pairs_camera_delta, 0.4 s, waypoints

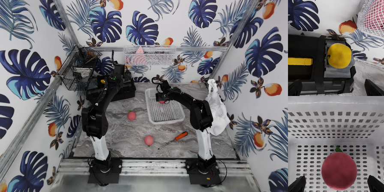R 157 16 1020, -7 15 99, 99 -9 8, 90. L -170 -149 897, -10 -32 94, 96 -30 0, 94. Camera 878, 0 -64 -77

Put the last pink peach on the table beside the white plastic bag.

R: position x=-1 y=+20 z=+41 rotation rx=-0.6 ry=-0.1 rz=-0.1 grip=-1 | L: position x=+0 y=+0 z=+0 grip=+1
